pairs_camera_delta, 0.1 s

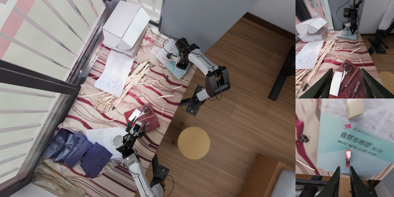R 232 -229 1098, 2 11 99, 39 -92 10, 24. L -44 130 935, 42 -80 44, 89 45 -2, 65. Camera 1127, 0 -7 -100

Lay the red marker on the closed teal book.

R: position x=-5 y=-13 z=-49 rotation rx=+3.4 ry=-1.5 rz=+0.1 grip=+1 | L: position x=+0 y=+0 z=+0 grip=+1
